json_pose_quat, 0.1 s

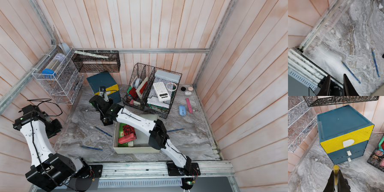R 371 205 254, 82 36 -44, 29 -93 -21, 6. L 176 452 202, 20 16 -97, 64 -77 1, 22. Camera -120 -55 886, 63 -1 -77, -2 -100 0
{"right": {"position": [0.371, 0.205, 0.254], "rotation": [0.168, -0.846, -0.075, -0.500], "gripper": 0.006}, "left": {"position": [0.176, 0.452, 0.202], "rotation": [0.041, -0.933, -0.336, -0.122], "gripper": 0.022}}

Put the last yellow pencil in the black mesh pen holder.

{"right": {"position": [0.373, 0.214, 0.247], "rotation": [0.177, -0.843, -0.079, -0.502], "gripper": 0.000}, "left": {"position": [0.176, 0.452, 0.203]}}
